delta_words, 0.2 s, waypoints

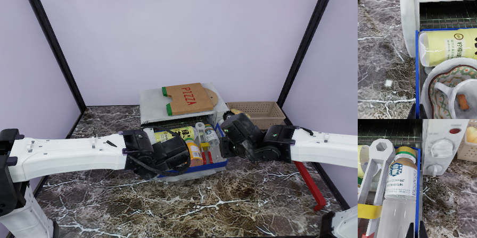R 161 514 452, -16 67 72, 98 3 19, 4. L -103 513 401, -15 67 73, 98 1 19, 3. Camera 684, -1 66 75, 100 2 0

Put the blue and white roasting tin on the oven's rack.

R left 7 away 38 tipleft 1 close 4 L right 3 up 1 away 39 tipright 2 close 3
